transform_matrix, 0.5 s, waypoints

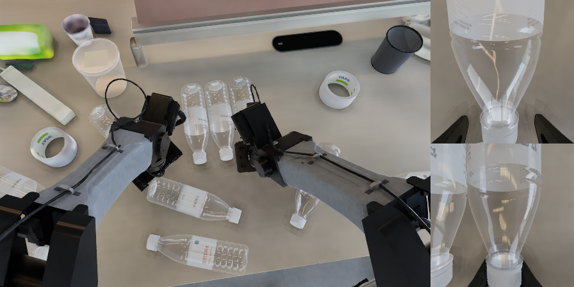R 359 -118 21, 41 -1 -91, -1 -100 1, 30. L 362 124 21, 19 16 -97, 61 -79 -1, 74. Camera 101 10 700, 40 -6 -91, -14 -99 0
right matrix: 0.913 -0.013 0.407 0.359 -0.008 -1.000 -0.013 -0.118 0.407 0.009 -0.913 0.021; gripper: 0.030
left matrix: 0.766 0.614 0.189 0.362 0.593 -0.789 0.158 0.124 0.247 -0.009 -0.969 0.021; gripper: 0.074

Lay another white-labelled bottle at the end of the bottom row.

right matrix: 0.915 -0.014 0.404 0.358 -0.009 -1.000 -0.015 -0.118 0.404 0.010 -0.915 0.020; gripper: 0.056
left matrix: 0.775 0.604 0.187 0.362 0.586 -0.797 0.149 0.123 0.239 -0.006 -0.971 0.021; gripper: 0.032
